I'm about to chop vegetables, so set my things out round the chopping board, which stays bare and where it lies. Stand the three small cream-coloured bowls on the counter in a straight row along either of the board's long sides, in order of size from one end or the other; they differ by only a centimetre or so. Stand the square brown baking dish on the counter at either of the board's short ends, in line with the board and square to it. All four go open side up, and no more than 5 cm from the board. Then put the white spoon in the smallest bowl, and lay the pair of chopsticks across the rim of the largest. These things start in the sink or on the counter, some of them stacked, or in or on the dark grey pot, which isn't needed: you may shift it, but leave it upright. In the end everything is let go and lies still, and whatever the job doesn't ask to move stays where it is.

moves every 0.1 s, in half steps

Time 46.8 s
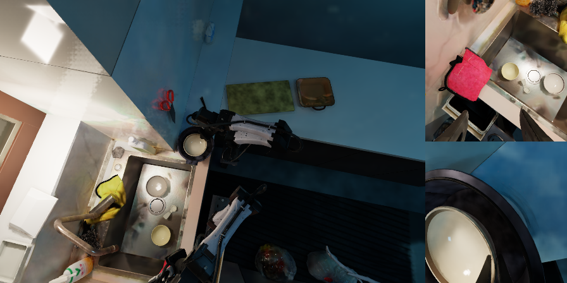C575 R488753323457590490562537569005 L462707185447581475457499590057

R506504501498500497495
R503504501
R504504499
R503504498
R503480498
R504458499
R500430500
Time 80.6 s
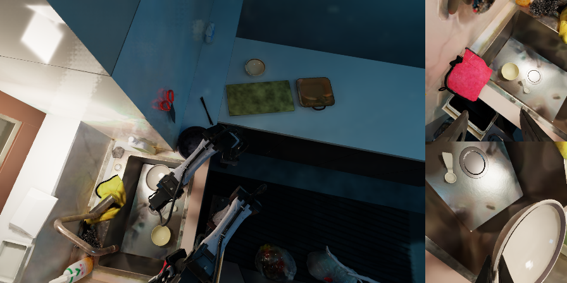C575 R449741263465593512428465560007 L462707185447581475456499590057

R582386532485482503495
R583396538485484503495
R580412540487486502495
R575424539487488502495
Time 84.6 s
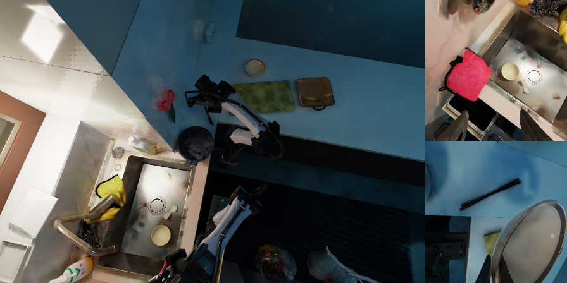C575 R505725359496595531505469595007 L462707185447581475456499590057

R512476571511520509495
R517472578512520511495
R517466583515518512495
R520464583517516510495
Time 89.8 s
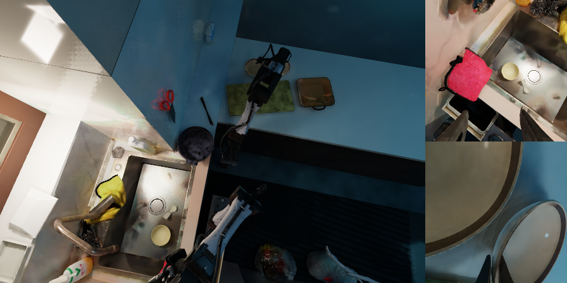C575 R594763428523586545558451565007 L462707185447581475456499590057

R490508507504496507495
R489506505503496505495
R489506505503496505495
R488506503502496506495
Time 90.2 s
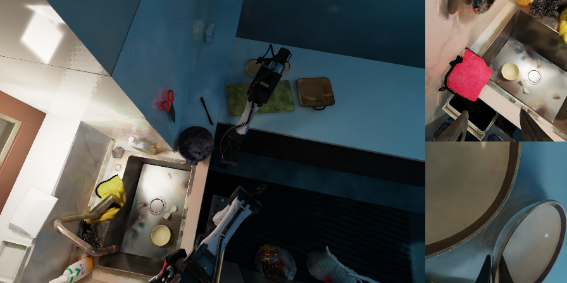C575 R594763428523586546558450564007 L462707185447581475456499590057

R488506503502496506495
R488506503502496506495
R488506503502496506495
R488506503502496506495
R488506503502496506495
R488506503502496506495
R488506503502496506495
R489506502501496504495
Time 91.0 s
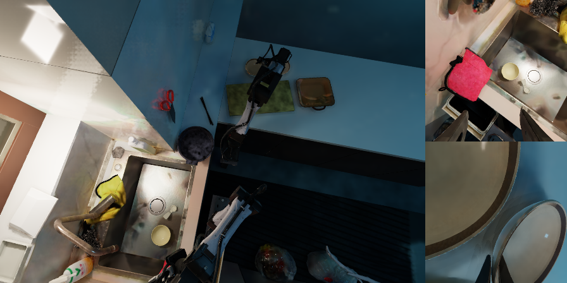C575 R594764428522586547558450564007 L462707185447581475456499590057

R491506501
R493506500
R493504500
R493506500
R494506499
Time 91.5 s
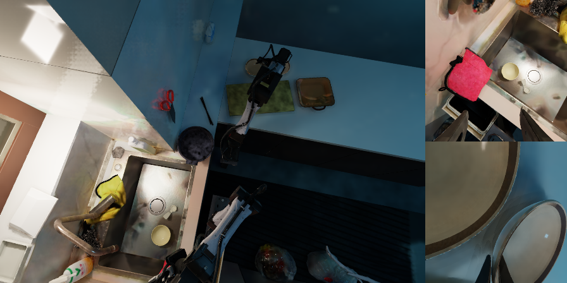C575 R594764429521586547558450564007 L462707185447581475456499590057

R494506499
R494506499
R494506499
R494506499
R494504499
R496504498
R496504498
R496504498
R496504498499500503529
R496504498499500503529
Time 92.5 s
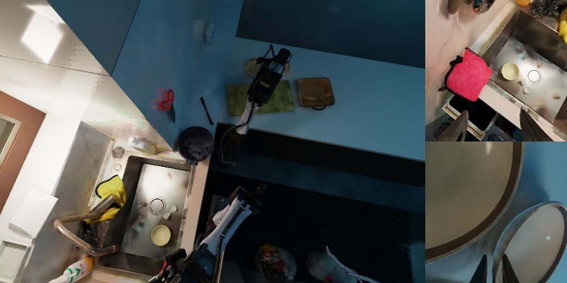C575 R593765428519586547559452565024 L462707185447581475456499590057

R499500498500502500519
R506486501
R506486501
R506486501
R503466498506502494500
R498444494510502490500
R496422491515502490500
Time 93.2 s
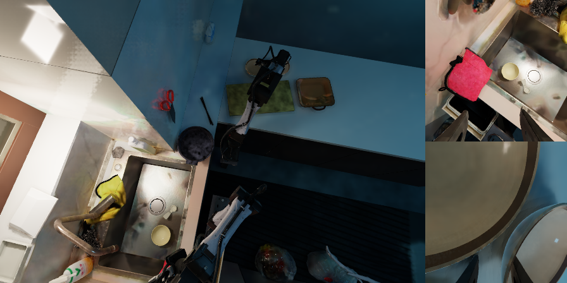C575 R591766427518587547559453566033 L462707185447581475456499590057

R496400491520502487500
R492380498522502483500
R487368502524504482500
R466376499518502483500
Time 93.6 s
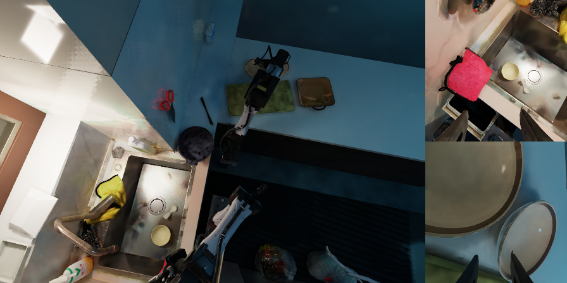C575 R588757424519584551557448564033 L462707185447581475456499590057

R446394491509502484500
R437410485504504485500
R439422481503506486500
R440428475501506487500
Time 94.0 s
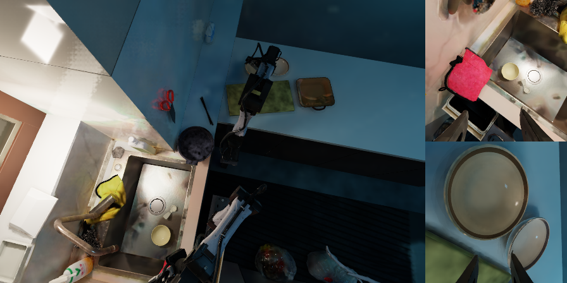C575 R574751422517586549552450569033 L462707185447581475456499590057

R440434473501506487500
R460438481504508488500
R464440479503506486500
R458444473503506486500
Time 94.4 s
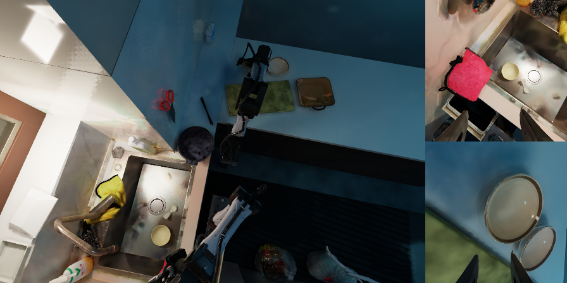C575 R563750417516589543550455574033 L462707185447581475456499590057

R443446466501502487500
R461444478505504487500
R464446476505504487500
R459450468504502488500
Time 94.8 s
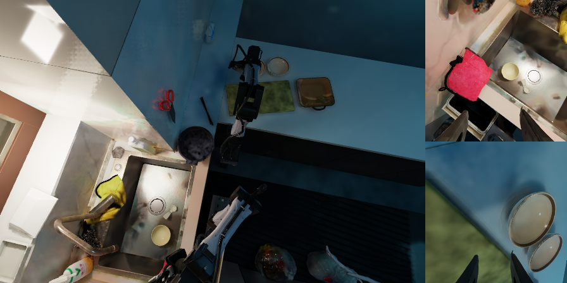C575 R552749412515591538545459579033 L462707185447581475456499590057

R446450459501498487500
R467448476508502487500
R470450477509502489500
R465454466507500488500
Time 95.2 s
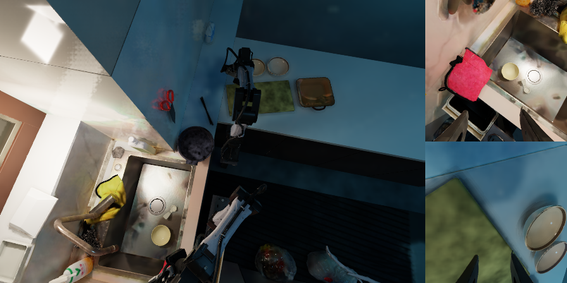C575 R543748405514593534540464584033 L462707185447581475456499590057

R452456458504496488500
R451454456505494489500
R453454455506494491500
R459456458508496490500
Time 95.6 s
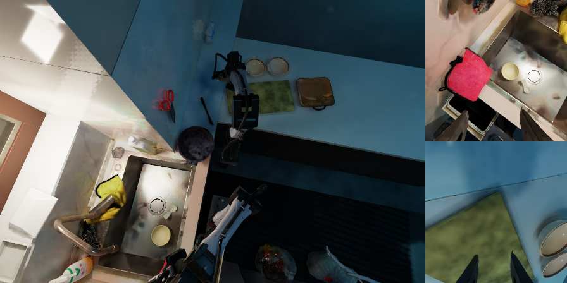C575 R532747396512595528531469590033 L462707185447581475456499590057

R459458458509494492500
R460460452509494492500
R466462458509494492500
R467462455510494493500
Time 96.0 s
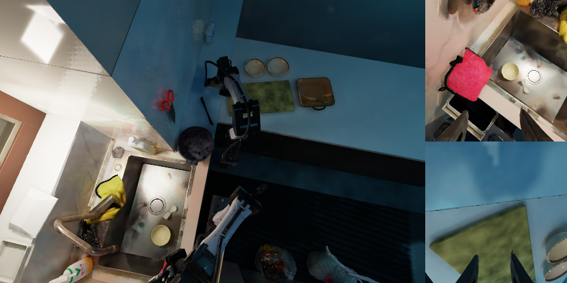C575 R523745387510596525522473594033 L462707185447581475456499590057

R466464450508492494500
R472464459509494496500
R473464460509492496500
R470466453508490497500
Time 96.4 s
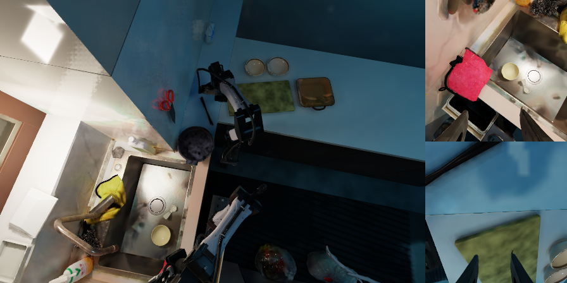C575 R516744378509597521512478597033 L462707185447581475456499590057

R479468461511494498500
R479468459512492499500
R477470448508490502500
R482470459510492500500
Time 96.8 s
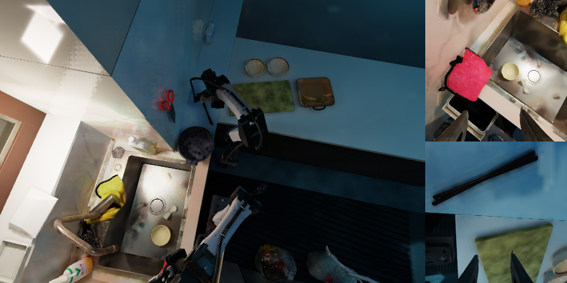C575 R511743368508598518502482598033 L462707185447581475456499590057

R479470459509490503500
R477472448505488504500
R475472438504484507500
R473472436504482509500
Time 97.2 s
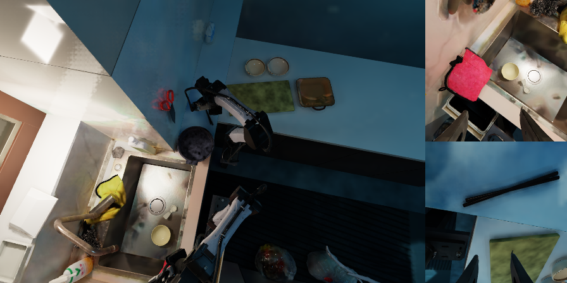C575 R507742359507599515492485599033 L462707185447581475456499590057

R475472435502482511500
R475472435501482512500
R476474436501484512500
R476474439499484513500
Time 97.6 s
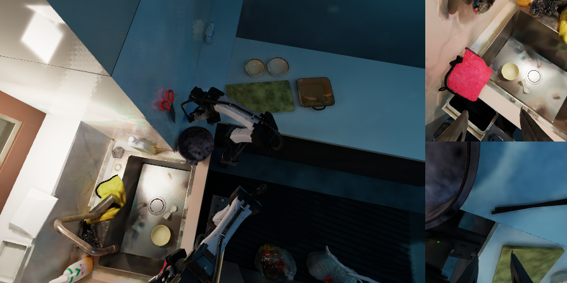C575 R502740346503600509475492596033 L462707185447581475456499590057

R477474441497486514500
R475474442497486514500
R471472443496486515500
R467470445497486517500
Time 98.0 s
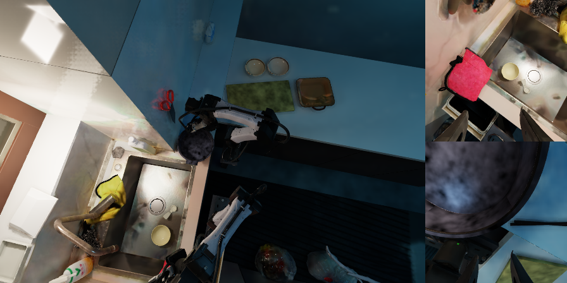C575 R499740335502600502462498592033 L462707185447581475456499590057

R463470445495488518500
R457468444493488519500
R449466443493488519500
R442466440492488520500
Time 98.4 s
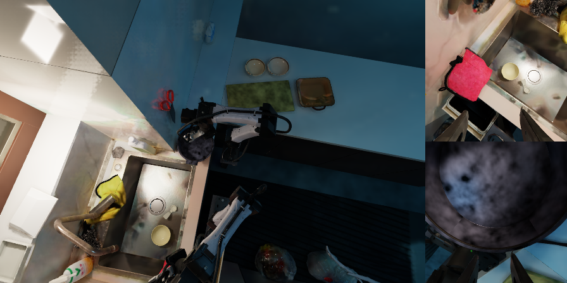C575 R496740325501600496452504588033 L462707185447581475456499590057

R434466438492492520500
R429466437490494521500
R440466454495498521500
R440466451495500521500
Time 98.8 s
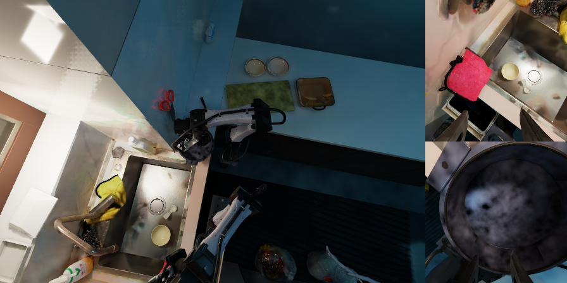C575 R488740314500599490444509582033 L462707185447581475456499590057

R434466446493498522500
R431466445493498522500
R432468442492502520500
R429468437493502522500
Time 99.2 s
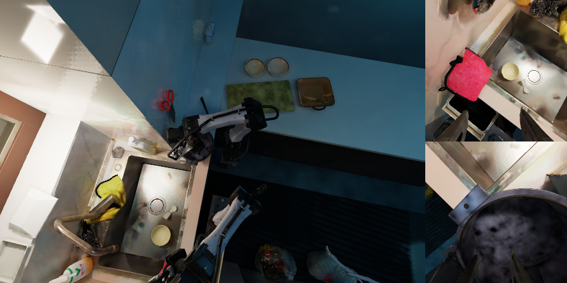C575 R480740305498599485440511579033 L462707185447581475456499590057

R425470432493502522500
R441468453493504519500
R441470453493506519500
R431472445493508519500
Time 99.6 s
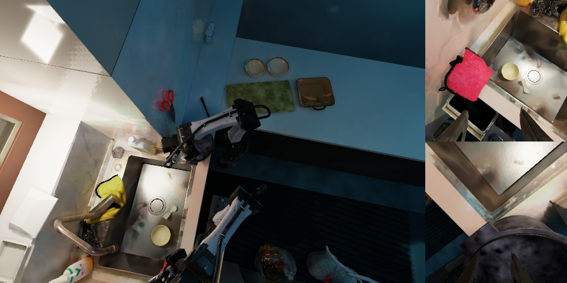C575 R474742297497598483439512578033 L462707185447581475456499590057

R426476437492506520500
R427482436492508517500
R426482434491508518500
R429482437490510517500
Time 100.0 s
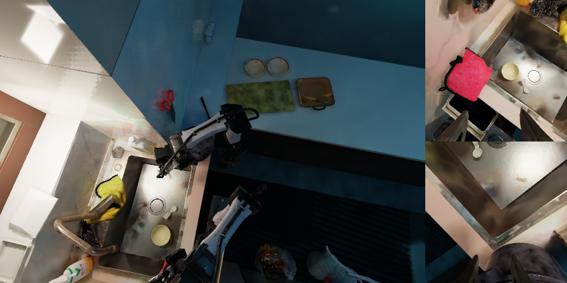C575 R464746286496598479438514577033 L462707185447581475456499590057

R430484436491510516500
R428486433491510516500
R429486435490510517500
R432488435490512517500
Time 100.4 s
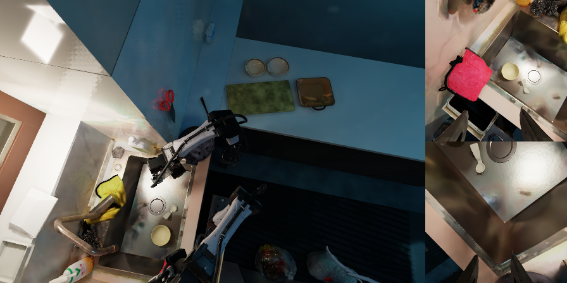C575 R458751277495597477440516578033 L462707185447581475456499590057

R431490433490512517500
R432488432488512515500
R432492432488512515500
R430492429488514515500
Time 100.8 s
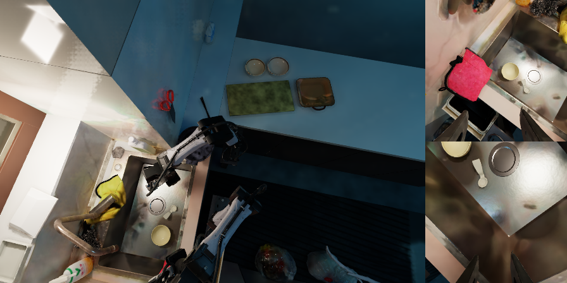C575 R451757268494596473442518579033 L462707185447581475456499590057

R433492429488512515500
R435494428488514515500
R433494427487514516500
R435492428487514516500
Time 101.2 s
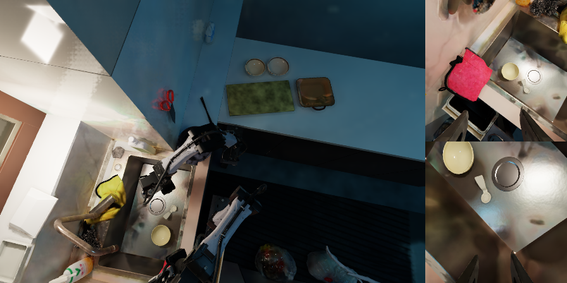C575 R443765257491595469445521581033 L462707185447581475456499590057

R436494427487514516500
R432496425487514516500
R435494426487514516500
R437498424486514515500
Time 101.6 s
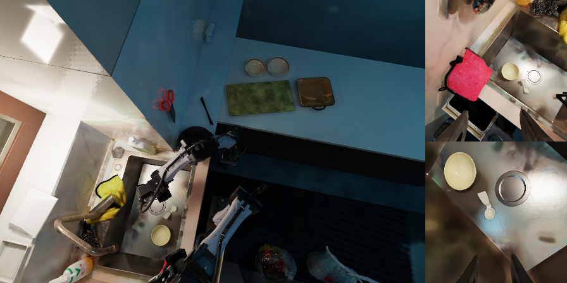C575 R437772248488593466448524582033 L462707185447581475456499590057

R437498424484516516500
R438496426484516516500
R441498427484516516500
R440498422484516516500
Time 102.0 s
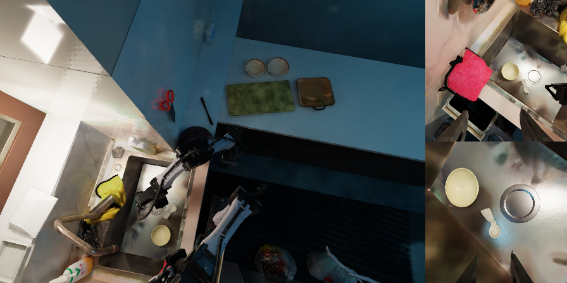C575 R432780238484591461451527583033 L462707185447581475456499590057

R442496426484514516500
R445500426484516516500
R443502423484516516500
R445498429484516516500
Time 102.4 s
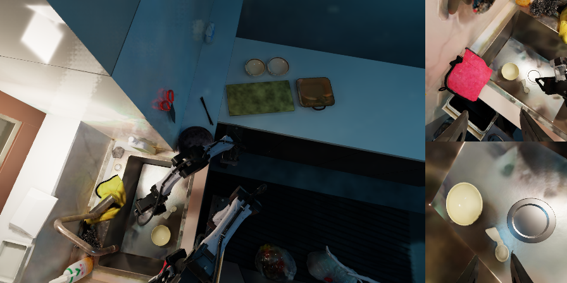C575 R427789229481588457454531583033 L462707185447581475456499590057

R450502430484516516500
R450506430484516516500
R452500436486516515500
R458502442487516513500
